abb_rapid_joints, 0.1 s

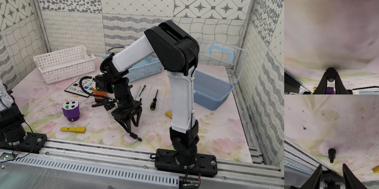R joints 64 98 60 -67 0 3, 101 -104 51, -13 -24 -96, 87 -49 0, 42. L joints 54 88 40 -55 14 -46, 128 415 19, 5 -32 -94, 98 20 -1, 16. Camera -486 -237 638, 80 13 -59, 16 -99 0
T_ROB_R: MoveAbsJ [63.7,98.3,60.3,-66.8,0.5,2.5], vmax, fine, tool0;
T_ROB_R: g_MoveTo 41.8;
T_ROB_L: MoveAbsJ [54.1,88.1,39.8,-54.6,13.6,-45.5], vmax, fine, tool0;
T_ROB_L: g_MoveTo 15.7;

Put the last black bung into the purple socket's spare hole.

T_ROB_R: MoveAbsJ [63.8,98.8,59.1,-65.0,0.6,3.1], vmax, fine, tool0;
T_ROB_R: g_MoveTo 42.3;
T_ROB_L: MoveAbsJ [53.9,88.1,40.8,-55.0,13.4,-45.9], vmax, fine, tool0;
T_ROB_L: g_MoveTo 2.7;
